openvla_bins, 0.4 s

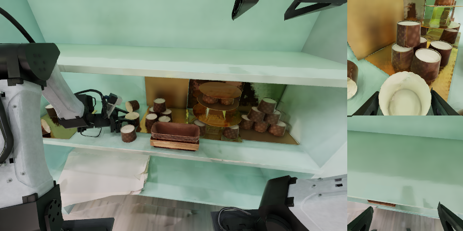R 155 -178 240, -4 -1 100, 100 -2 4, 92. L -192 12 626, 86 -7 50, 46 50 -73, 66. Camera 402, 2 -83 -56

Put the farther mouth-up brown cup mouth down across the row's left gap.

128 128 128 128 128 128 255 128 128 128 128 129 128 183
